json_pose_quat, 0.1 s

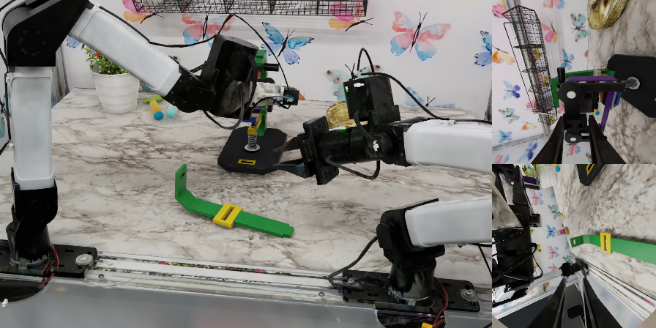R 148 -88 153, 30 88 -37, -27 -29 -92, 23. L 350 -6 200, 97 -9 -23, -22 5 -97, 30. Camera -722 -154 617, 87 12 -48, 14 -99 0
{"right": {"position": [0.148, -0.088, 0.153], "rotation": [0.560, -0.803, 0.202, -0.044], "gripper": 0.023}, "left": {"position": [0.350, -0.006, 0.200], "rotation": [0.424, -0.518, 0.587, -0.455], "gripper": 0.030}}

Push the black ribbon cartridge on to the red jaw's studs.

{"left": {"position": [0.355, -0.004, 0.202], "rotation": [0.432, -0.527, 0.576, -0.453], "gripper": 0.018}}
